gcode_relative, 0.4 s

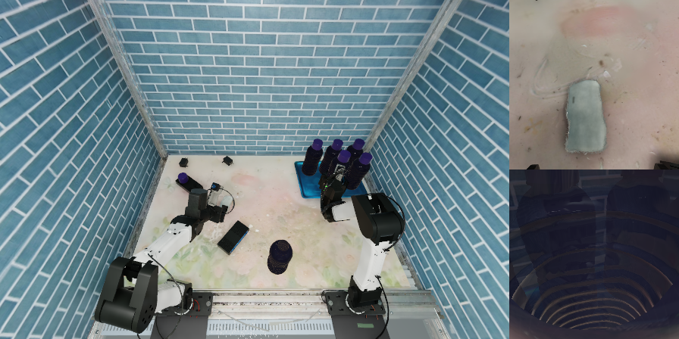R 502 -331 114, 90 -43 -13, -43 -90 1, 73. L 339 206 109, 69 -30 -66, -39 -92 2, 71. Camera -115 70 882, 65 -2 -76, -1 -100 2

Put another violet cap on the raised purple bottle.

T1 G91 G1 X2.7 Y-3.1 Z-15.0 A0.1 B0.0 C-0.6 S32.7
T2 G91 G1 X0.0 Y7.4 Z-12.5 A0.0 B0.0 C0.1 S71.5
